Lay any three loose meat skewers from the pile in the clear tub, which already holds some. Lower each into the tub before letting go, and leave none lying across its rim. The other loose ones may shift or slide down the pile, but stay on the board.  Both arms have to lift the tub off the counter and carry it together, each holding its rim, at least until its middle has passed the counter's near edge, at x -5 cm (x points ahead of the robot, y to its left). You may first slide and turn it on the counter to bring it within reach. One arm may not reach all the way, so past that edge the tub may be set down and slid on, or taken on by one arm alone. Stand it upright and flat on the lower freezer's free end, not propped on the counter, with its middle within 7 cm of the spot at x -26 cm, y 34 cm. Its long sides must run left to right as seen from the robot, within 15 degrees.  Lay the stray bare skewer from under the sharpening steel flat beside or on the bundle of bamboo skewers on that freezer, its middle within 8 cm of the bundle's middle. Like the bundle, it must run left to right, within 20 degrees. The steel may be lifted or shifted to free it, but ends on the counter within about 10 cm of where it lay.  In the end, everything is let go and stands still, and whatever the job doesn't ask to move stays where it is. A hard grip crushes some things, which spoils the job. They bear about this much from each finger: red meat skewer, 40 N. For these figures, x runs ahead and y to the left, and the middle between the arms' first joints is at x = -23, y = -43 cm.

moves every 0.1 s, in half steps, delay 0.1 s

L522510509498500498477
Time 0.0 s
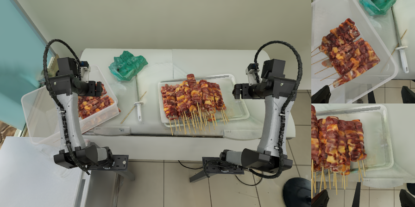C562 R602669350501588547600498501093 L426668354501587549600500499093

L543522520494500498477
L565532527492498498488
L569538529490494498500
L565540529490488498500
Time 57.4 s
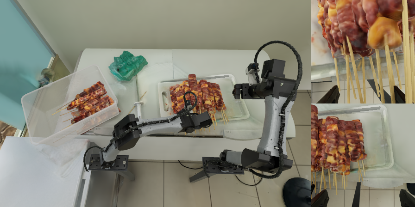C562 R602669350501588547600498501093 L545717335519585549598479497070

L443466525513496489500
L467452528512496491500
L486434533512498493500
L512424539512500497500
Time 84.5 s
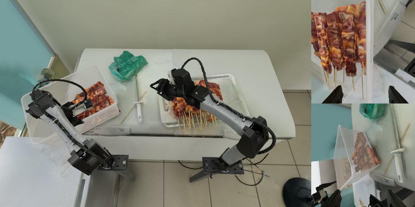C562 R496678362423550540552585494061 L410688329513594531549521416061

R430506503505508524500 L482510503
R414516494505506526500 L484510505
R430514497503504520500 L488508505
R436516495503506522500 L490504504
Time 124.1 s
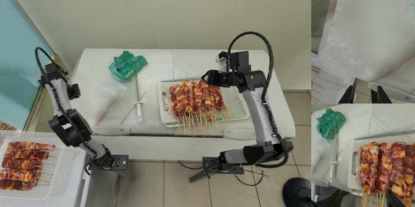C562 R563666367463574556592537513060 L392700363489597522595503532032

R580518452492510462500 L585510518498532492500
R579516446490512459500 L587512516498534492500
R581516442488512459500 L590512512498536492500
R573518445488512463500 L582512510498532492500
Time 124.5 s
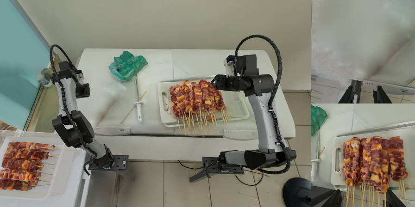C562 R574666361479580557598521507060 L405701365494597522599503514032

R566516449488512465500 L586512510498534492500
R556518451487510469500 L588514506498536492500
R548520458487508473500 L580516504496532492500
R533520470487504481500 L584518500496534492500
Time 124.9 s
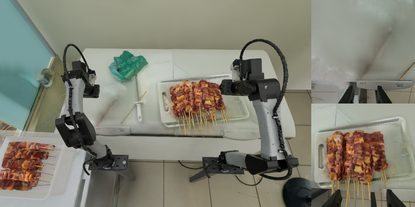C562 R583665355494582556600507500060 L418703366498598521600503496032

R521522479489502487500 L586520498496536494500
R513524487488500491500 L576518496496532494500
R511522488488500493500 L580522494498532494500
R509522488490500496500 L580526494498528494500
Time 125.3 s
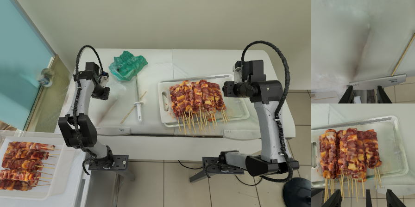C562 R586665353499583556600502499060 L430706365502598519597503478032

R506520490490500496500 L589532488498530494500
R504520492490500496500 L566522495498522494500
R502512494494500498500 L560528495498520494500
R502510498 L562536495498522494500
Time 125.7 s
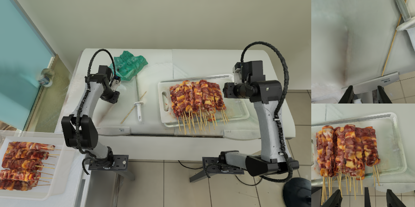C562 R587667352500585553600500499060 L441710363504598517593502463032

R500506500 L575548487496526494500
L560536491496520494500
L548542496498516494500
L540550498500512494500
